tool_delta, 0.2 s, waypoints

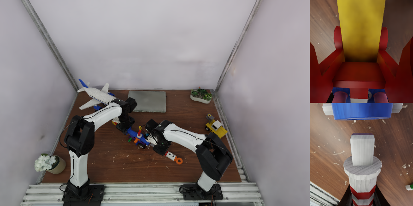R 47 828 320, 2 100 -2, 53 1 85, 28. L -170 832 454, 0 100 -1, 53 1 85, 52. Camera 896, 0 78 63, 100 -1 0

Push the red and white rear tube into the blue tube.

R507501502500501498486 L500500500499500500486
